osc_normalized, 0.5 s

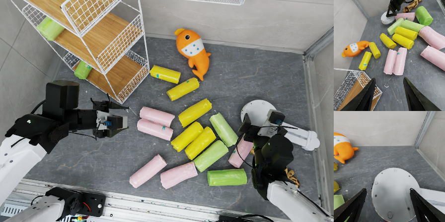R 378 -309 84, 92 -9 -39, -9 -100 1, 88. L 289 154 175, 32 -72 -61, -92 -10 -38, 54. Camera 150 -3 723, 31 5 -95, 15 -99 0

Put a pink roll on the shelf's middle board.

[0.000, 0.000, 0.000, 0.000, 0.000, 0.000, -1.00, -0.050, -0.186, -0.387, 0.111, 0.036, -0.222, -0.23]
